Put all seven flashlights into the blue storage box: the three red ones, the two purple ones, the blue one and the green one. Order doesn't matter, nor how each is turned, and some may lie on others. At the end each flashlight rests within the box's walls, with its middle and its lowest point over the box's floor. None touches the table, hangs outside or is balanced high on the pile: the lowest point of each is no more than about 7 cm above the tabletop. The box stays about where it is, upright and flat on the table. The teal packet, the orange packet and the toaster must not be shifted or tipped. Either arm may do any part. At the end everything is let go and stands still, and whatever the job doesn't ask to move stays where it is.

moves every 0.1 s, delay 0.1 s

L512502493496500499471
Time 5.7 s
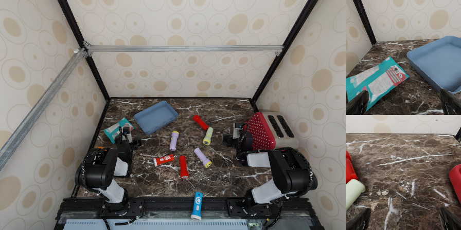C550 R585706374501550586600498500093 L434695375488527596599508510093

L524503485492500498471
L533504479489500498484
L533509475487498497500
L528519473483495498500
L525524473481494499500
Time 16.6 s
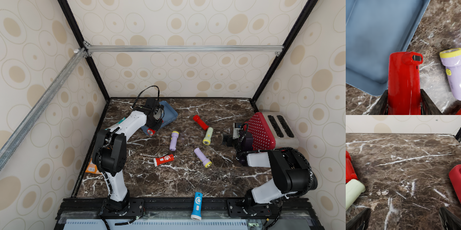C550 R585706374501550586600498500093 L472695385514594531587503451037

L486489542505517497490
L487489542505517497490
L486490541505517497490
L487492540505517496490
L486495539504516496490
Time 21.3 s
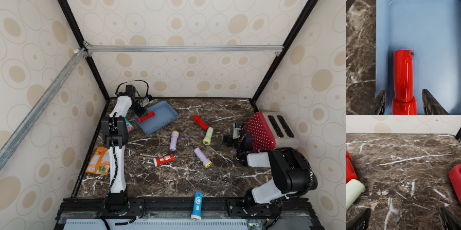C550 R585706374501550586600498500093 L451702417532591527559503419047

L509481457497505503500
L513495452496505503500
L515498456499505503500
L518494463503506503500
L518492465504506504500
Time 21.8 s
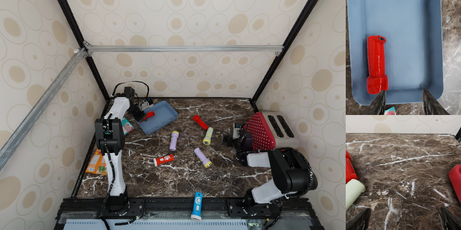C550 R585706374501550586600498500093 L453698399532593518555497416047

L516490467505505504500
L515492467504505504500
L515494465503505503500
L515496465503504503500
L515497464503504503500
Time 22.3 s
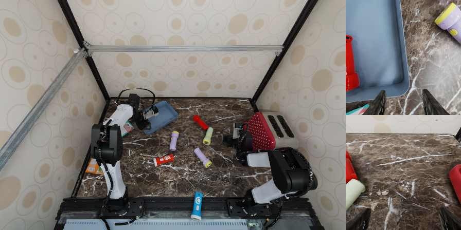C550 R585706374501550586600498500093 L460697383531594515548498413047

L515497463502504503500
L515496464502503503500
L515497464502502503500
L515499462501502503500
L515499462501502503500
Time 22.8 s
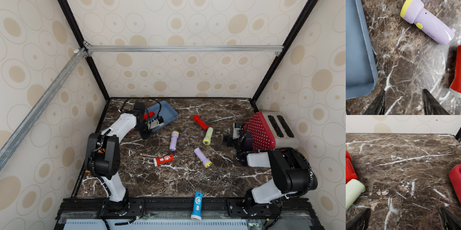C550 R585706374501550586600498500093 L467698367530595512542499409047

L514500462500502502500
L514501462500502502500
L513502462500501502500
L514504462500501503500
L508502475
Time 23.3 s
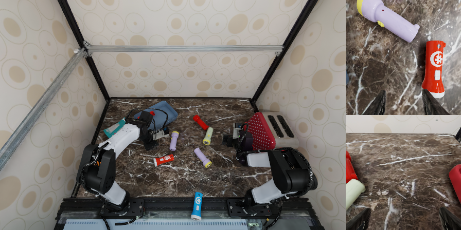C550 R585706374501550586600498500093 L473698350528596509536498407047

L506503479501500502500
L505504481
L505506478500500502500
L505503483
L503504489
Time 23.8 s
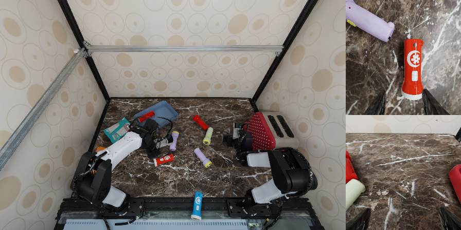C550 R585706374501550586600498500093 L477700341527596507533497406047

L501507491
L501508490501499501500
L501507492
L501505494
L501504495502499501500
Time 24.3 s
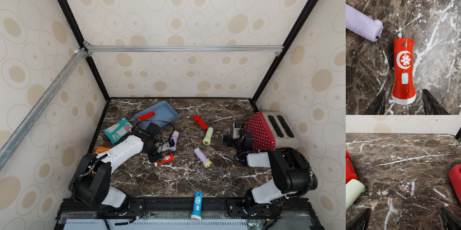C550 R585706374501550586600498500093 L478703336526596505532496405047

L501504494
L501504495
L499503496
L499501499
hold
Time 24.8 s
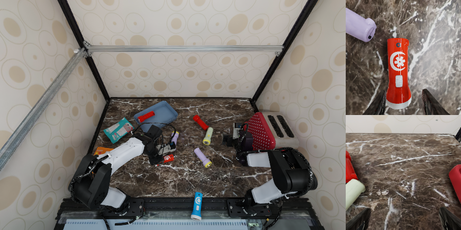C550 R585706374501550586600498500093 L479705334526596505532496405047

hold
L498500499
L498500499
L498500499
hold
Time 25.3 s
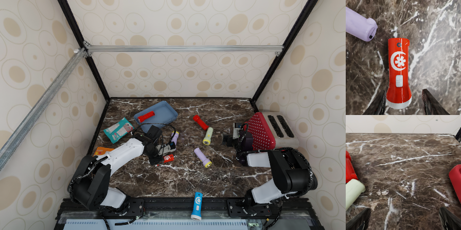C550 R585706374501550586600498500093 L479705334526596506532497405047

hold
hold
hold
hold
hold
L502508505500501500517
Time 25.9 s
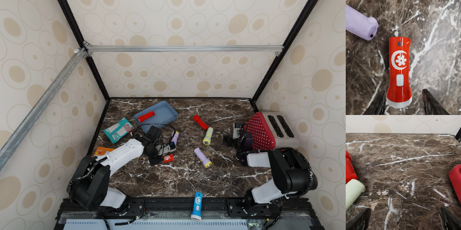C550 R585706374501550586600498500093 L479705334525596507533498406047

L504516511500501500517
L506523511500501500510
L506526508
L505523506
L505514506
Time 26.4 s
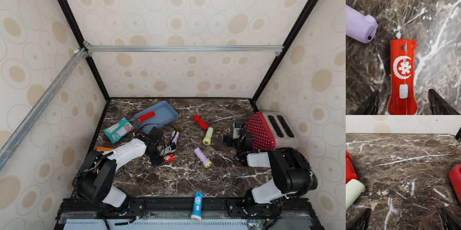C550 R585706374501550586600498500093 L480710336525597507533498406063

L506512505
L505512504
L504514502
L503515501
L503514502
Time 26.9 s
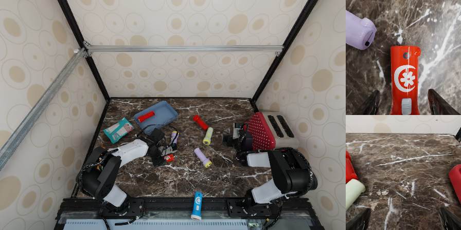C550 R585706374501550586600498500093 L482714337526596508532499405063

L503514502
L502512502
L501509501
L500506500
L500506500
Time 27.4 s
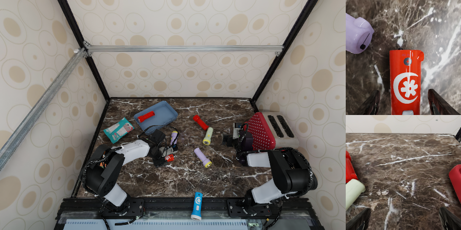C550 R585706374501550586600498500093 L483717338526596508532499405063

L500506499
L500506499
L499505499
L499503499
hold
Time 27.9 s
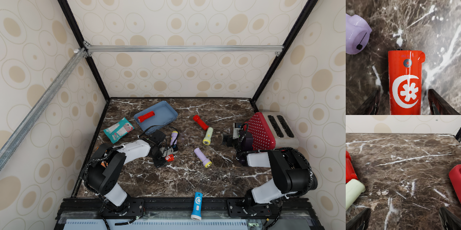C550 R585706374501550586600498500093 L483718338526596507532498405063

hold
hold
L500500500500500500460
L500500500500499500460
L500500500500499500460
L500500500499500500464
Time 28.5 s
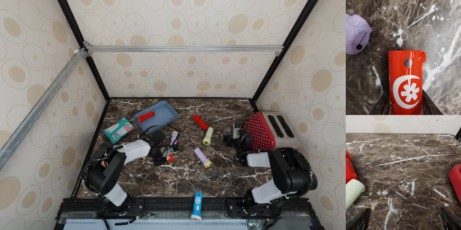C550 R585706374501550586600498500093 L483718338526596507532499405037

L500500500500500500464
L500500500500500500464
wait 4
L498485500
L496470499499499500490
L494454508500497500490
L494442518501496499490
L490447529502495499490
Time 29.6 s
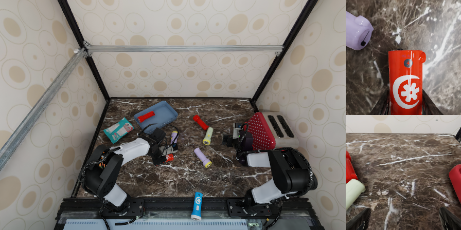C550 R585706374501550586600498500093 L482712338524597506533497406037

L485459531500495500490
L481473529498496501490
L482482530497497501490
L483487533498498500490
L485487536499499499490
